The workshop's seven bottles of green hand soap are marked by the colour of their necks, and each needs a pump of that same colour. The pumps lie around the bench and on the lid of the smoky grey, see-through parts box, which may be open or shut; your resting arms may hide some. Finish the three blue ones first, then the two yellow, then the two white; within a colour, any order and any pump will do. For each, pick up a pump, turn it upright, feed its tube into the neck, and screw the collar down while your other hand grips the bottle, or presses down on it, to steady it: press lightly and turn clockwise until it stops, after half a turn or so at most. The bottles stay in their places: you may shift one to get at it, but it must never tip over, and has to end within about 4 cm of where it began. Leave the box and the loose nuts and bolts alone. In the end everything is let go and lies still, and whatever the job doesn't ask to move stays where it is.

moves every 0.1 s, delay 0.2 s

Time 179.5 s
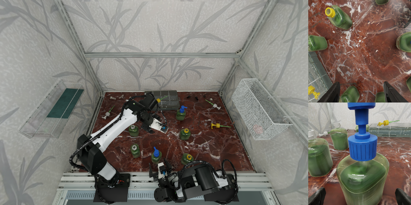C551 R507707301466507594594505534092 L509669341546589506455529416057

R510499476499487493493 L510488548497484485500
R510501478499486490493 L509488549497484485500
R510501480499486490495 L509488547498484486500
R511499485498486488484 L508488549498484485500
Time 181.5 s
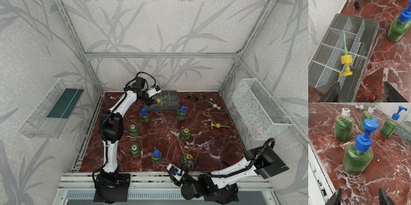C551 R526693294434540563557472577047 L505677404561570537542511410057

R514500503497489487500 L511506536503492490500
R510498501497490490500 L510508529503495492500
R507498499497491492500 L510504524504497494500
R505497499497493494500 L510500522505499495500
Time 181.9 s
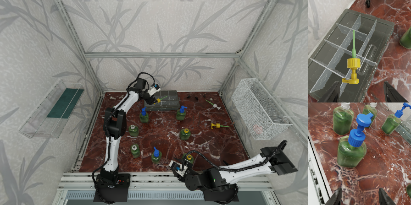C551 R531692297434548558548467581047 L507685411561569538550504413057

R503495498497494496500 L509498520505499495500
R501494498497494497500 L508497518505500495500
R500494498497496499500 L507494515505500495500
R499493499497497501500 L507493515506500496500
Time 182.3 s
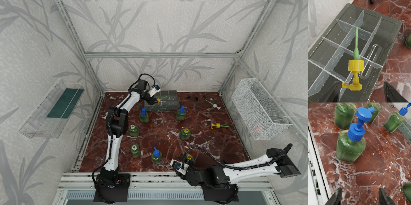C551 R532692297435552555543465583047 L507689413561569538551502414057

R499491500497499503500 L507492514506500496500
R499488502497500504500 L507493515506500496500
R498486503497501505500 L507495515505500496500
R498486503497501505500 L507496514505500496500
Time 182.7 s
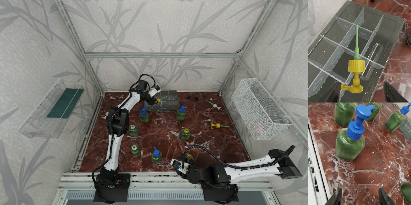C551 R534692299436554555542464584047 L508691414561570537551502414057

R497489501498500505500 L507494513505500496500
R497491499498499504500 L506491512505500496500
R497493498498498504500 L506489512506500495500
R497493498498498503500 L506489511506500495500
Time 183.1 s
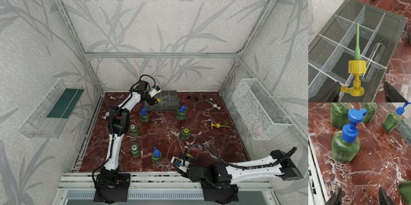C551 R534690300436553556544465583047 L508693415561570537551501414057

R497493498497499503500 L506489511506500496500
R497494497497499503500 L506490511506500496500
R497494498498499503500 L505491509505500496500
R497495498498499503500 L505493507504500497500
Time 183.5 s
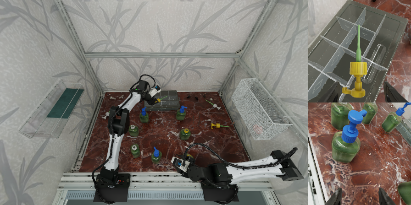C551 R533689300435553555543466583047 L508692416562569538551502414057

R498497499 L503495504502501498500
R499498499 L502498502
hold
hold
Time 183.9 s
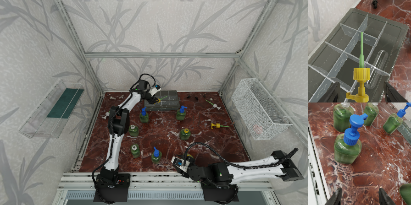C551 R533688299434552554543468584047 L509690418564566541551504414057

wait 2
L501509501
L504517502497500501500
L504518502
L505519503
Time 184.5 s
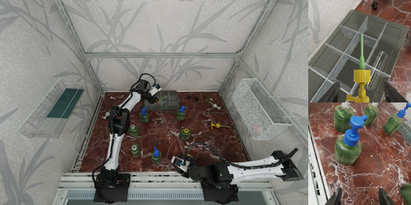C551 R533688299433552553543468585047 L510691418564566540551503414058

L504516501498500501500
L504512502
L504510503499500500500
L503506503
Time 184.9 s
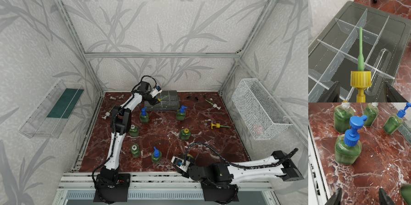C551 R533688299433552553543468584047 L511697419564567538550501413058

L503505504
L503506502
L504508502499500500500
L504509502
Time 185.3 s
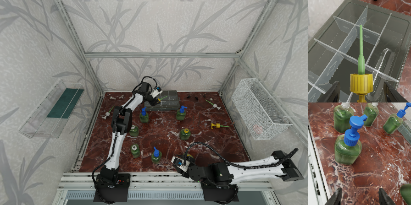C551 R533688299434552553543468584047 L512699419564568537550501413058

L504508502
L502505500
hold
hold
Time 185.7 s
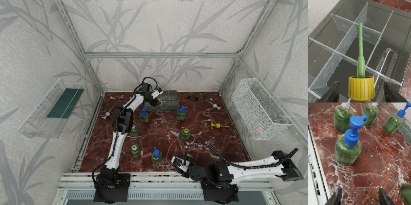C551 R533688299434552553543468584047 L513702420564568536549500413058

hold
hold
L501499501500500500460
L500499501500500500460
L500499500500500500460
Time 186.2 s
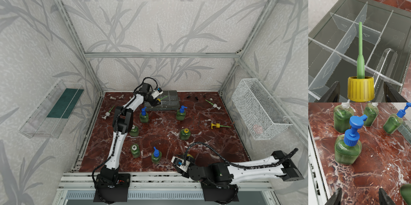C551 R533688299434552553543468584047 L513702420564568536550500413049

L499502499499500501469
L499502499499500501469
L499502499499500501469
R507507495498500494500 L495491493497499502490
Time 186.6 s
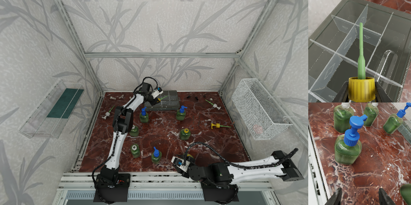C551 R533688299434552553543468584047 L513702420564567537550501413032

R514513489496500488500 L490480489494497503490
R519514480493498483500 L488468481490494503490
R523514473492495481500 L487456475487491504490
R521513480494497484500 L489457479490491503490
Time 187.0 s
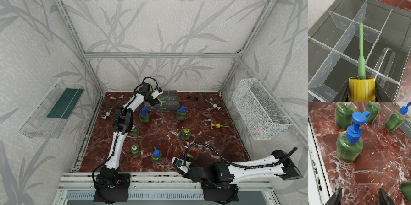C551 R534689297435556552541469586047 L513702419563570534550497413032

R523512483495495483500 L494447477492490502490
R525509484496494482500 L499442473492489502490
R524505481496492483500 L501443471492489502490
R528502481495490481500 L504446466490487501490
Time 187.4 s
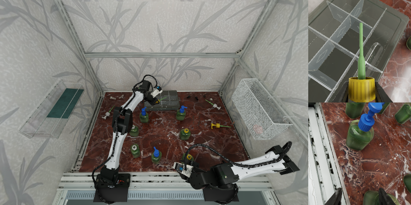C551 R539688290441567544531468590047 L511695412558576528557486419032

R534502483495489478500 L504451461487486501490
R531503488496491480500 L501461466488487502490
R536500488495490479500 L502466464486487502490
R541499489494489477500 L503469461485486502490
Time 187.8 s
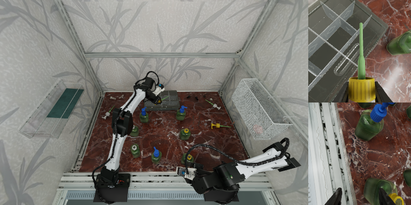C551 R544685285447576536519469593047 L516685402556580524565476427032

R537498490495489480500 L500471466487488502490
R539497491495487478500 L502468462487487502490
R542498491495485476500 L504465460486486501490
R537498492495486479500 L501468465488487501490
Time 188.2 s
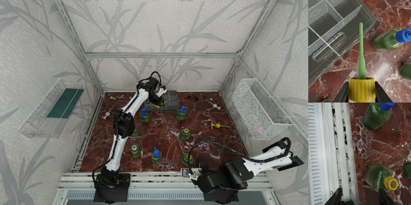C551 R552681283454584528508473596047 L520682393553584516572467439032

R536494496494487480500 L504468462487487501490
R536490499494487480500 L504470459486486502490
R531490499494488483500 L501473464488488502490
R528490499495486484500 L503472460486488502490
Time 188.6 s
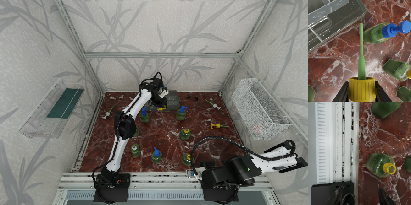C551 R559676282463590521497476597047 L524679384551586509577460451032

R527494500495486484500 L503471458485486501490
R523496499495488486500 L501472464487488501490
R518496500495487488500 L503474459485488501490
R516496501496486489500 L504475454483487501490
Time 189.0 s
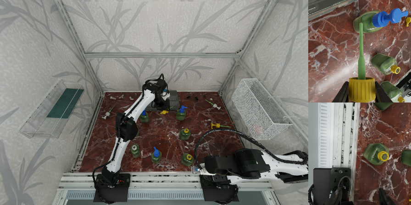C551 R565670285469594516491480598047 L528676374549587502582455465032

R512497501496488491500 L502477460485488501490
R510497502497487493500 L503474456484488501490
R509498505498486495500 L503476453481486502490
R507499503498488496500 L500480460484488503490
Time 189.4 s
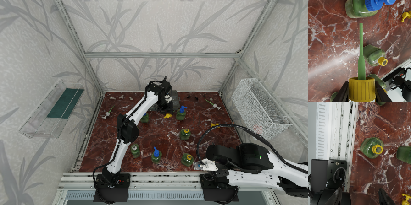C551 R568666289473595515485480597047 L533673363548587494586452482032

R505499505499487497500 L502479457483488503490
R503500506499485498500 L503477454481487503490
R503501505499488498500 L500477462484489502490
R502502506500487500500 L503474458483488502490
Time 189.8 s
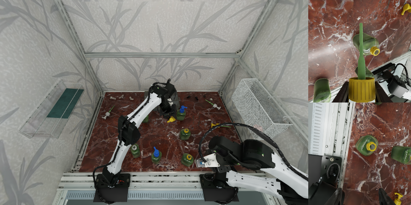C551 R570664294472594518482477596047 L537671353547587484588453500032

R501503507502485502500 L505472456482486502490
R500503506501488502500 L502474464486488501490
R498505506502487503500 L504472459484488501490
R496508507503486504500 L504473457482487502490
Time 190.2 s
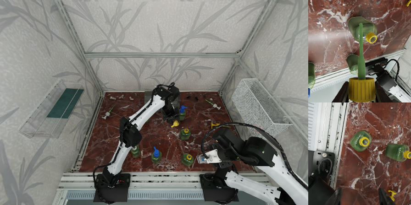C551 R573663299471593521479472594047 L542669343547585476588456516032

R497509506502490504500 L501479465484489503490
R496512504502489504500 L503481460481489504490
R494513504502489505500 L504480457479488505490
R495513502501491504500 L500481464483489504490
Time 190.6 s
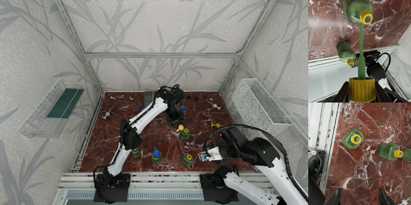C551 R573663302467591526474466590047 L546664334549582470586459529032

R497515499498494502500 L502479460481489505490
R500518496496496501500 L503476458479488505490
R501517495495498501500 L501478466483490504490
R499513494495498501500 L504477463481490504490
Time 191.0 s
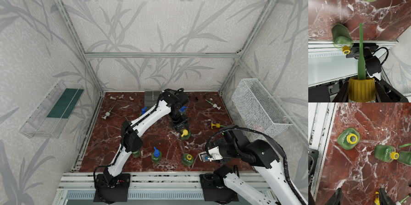C551 R574666304466590528473462589047 L550663325549578461584468544032

R495509493495496502500 L507475462479489504490
R495509493495496502500 L509472459477489504490
R495509493495496502500 L511470455477489504490
R495509493495496501500 L511480462482492502490
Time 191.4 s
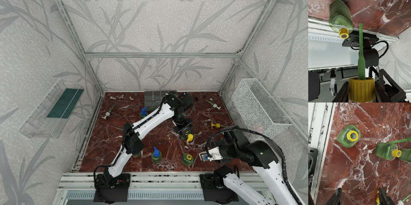C551 R575667304466590529475462589047 L555660315550573453581480555032

R496507494496497501500 L510490470487494501490
R498504496497498501500 L503493481491496501490
R499503498 L498498489494497500490
R499502498 L494500494496498500490
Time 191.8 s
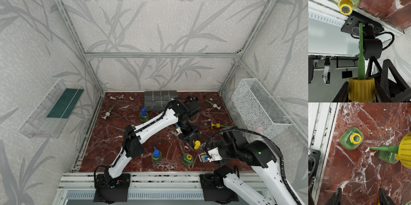C551 R574669303465590525473464589047 L560659306550568446578490561032

R500502499 L491504494496499501490
L492497495
L490493494497499500490
L488492493497499501490
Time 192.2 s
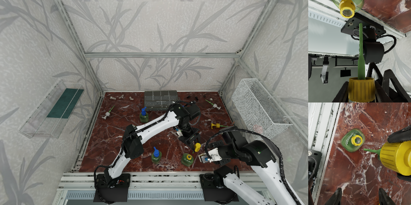C551 R574669303464590524472465589047 L561665305550567445578493563032

L487494492496499502490
L487494492496499502490
L486495492496499503490
L486495492496499503490
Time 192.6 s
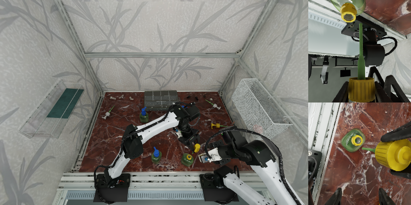C551 R574669303464590524472465589047 L561667305549567445578495563032

L487491492496499502490
L488489493497499501490
L489487493
L489486493
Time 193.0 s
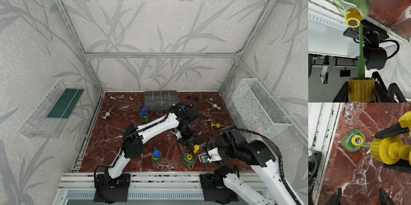C551 R574669303464590524472465589047 L560669304548567444577497563032

L488486493497500501490
L488487493497500501490
L489488494497500501490
L492492495
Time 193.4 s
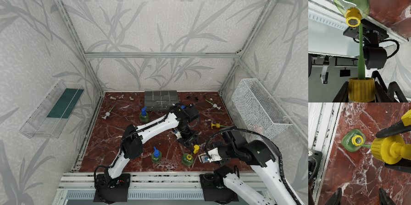C551 R574669303464590524472465590047 L559667304548567444577497563032

L495498497
L498503499
L499505500
L501504500
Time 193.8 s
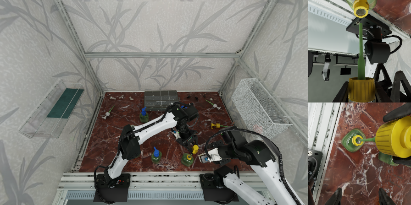C551 R574669303464590523472465590047 L557664302548566442578498563032

L501503501
L501502501
L501502501
L501502501
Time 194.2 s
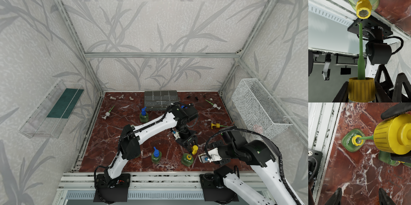C551 R574669303464590524472465590047 L557665302548566442578499563032

L502502501
L501502501
L501502501
L501502501
L501502501
L501502501
L501502501
L501502501
L501502501
L501502501
L502504502
L503506503500499501490
L503509503499499502490
L503511503
L502510503
L502510503499499503490
L502511502498499504490
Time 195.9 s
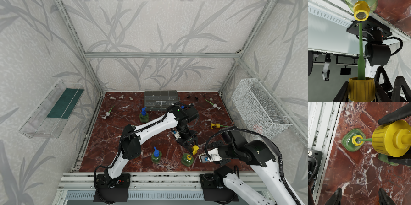C551 R574669303464590524472465590047 L558666303548566442578499563032

L501510502498499503490
L501509502499499503490
L501507502499499503490
L501506502
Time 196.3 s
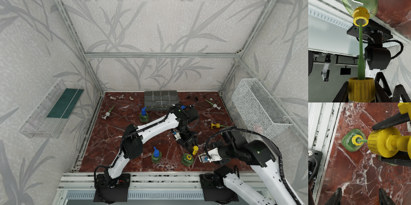C551 R574669303464590524472465590047 L559669303546566441578501563032

L501509502499499503490
L501509502499500503490
L501506502
L501505502
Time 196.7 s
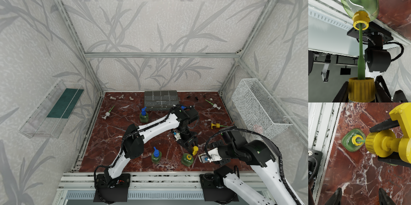C551 R574669303464590524472465590047 L559671303545567441578503563032

L500502502
hold
L499498501
L499499501
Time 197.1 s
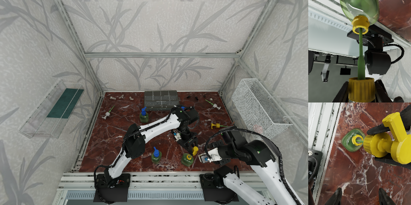C551 R574669303464590524472465590047 L559673303545567440578504563032

hold
hold
hold
hold
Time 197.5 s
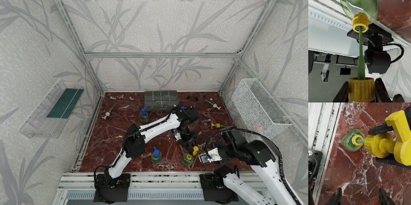C551 R574669303464590524472465590047 L559672303545567440578505563032

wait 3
L499503500
L499506500501500499490
L499507500
L498509499502500498490
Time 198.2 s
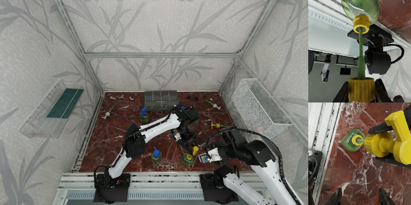C551 R574669303464590524472465590047 L559673303544567440577505563032

L498506500503500496490
L498504500503500495490
L498498499504500494490
L498492499505500493490
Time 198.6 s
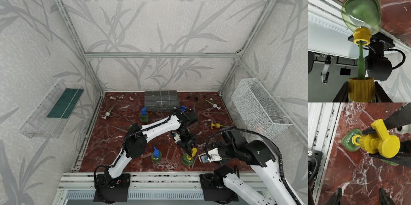C551 R574669303464590524472465590047 L559679303543567439577507563032

L498490499505500493490
L498491499505500493490
L498494499504500494490
L499494499504500494490
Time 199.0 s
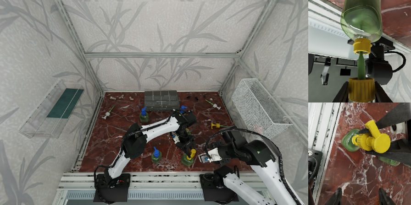C551 R574669303464590524472465590047 L558681303544567440577505563032

L499494500504500495490
L499494500504500495490
L499493500503500495490
L499494499503500496490
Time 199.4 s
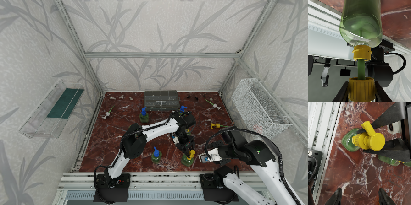C551 R574669303464590524472465590047 L558684303545567441578504563032

L499495499503500496490
L499495499503500496490
L498497499503500496490
L499497499503500496490
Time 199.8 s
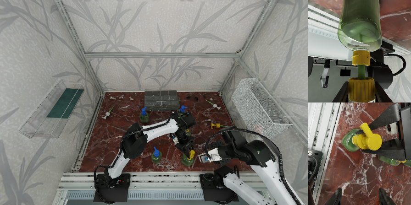C551 R574669303464590524472465590047 L558686303545567441578503563032

L499496499503500496490
L499496499503500496490
L499497499503500496490
L499497499503500496490
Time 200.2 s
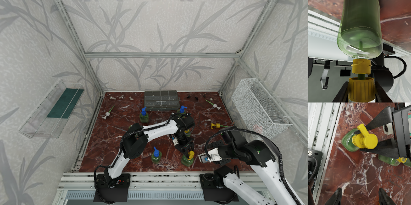C551 R574669303464590524472465590047 L558689303546567441578503563032

L499497500503500496490
L499497500502500497490
L499497500502500497490
L499499499502500497490
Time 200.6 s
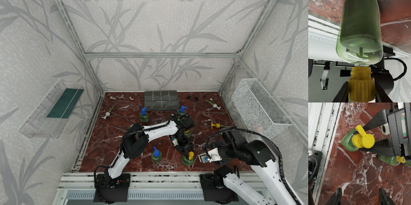C551 R574669303464590524472465590047 L558691303546567441578502563032

L498502499502500497490
L499502499502500497490
L499501500502500497490
L499502500502500498490
